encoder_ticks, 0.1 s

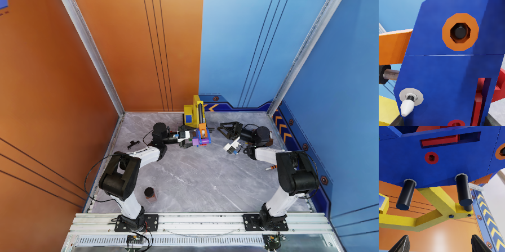R joints 7 100 48 74 -65 -91, 375 -106 274, 29 95 15, -38 -3 92, 64. L joints -20 99 53 51 65 26, 337 17 252, 9 -100 2, -86 -9 -51, 71. Camera -128 55 874, 65 0 -76, 0 -100 0
2127,3186,2594,2889,1312,1015,64,1816,3171,2646,2627,2784,2345,71

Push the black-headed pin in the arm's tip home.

2125,3226,2566,3019,1287,991,64,1816,3171,2646,2627,2784,2345,29
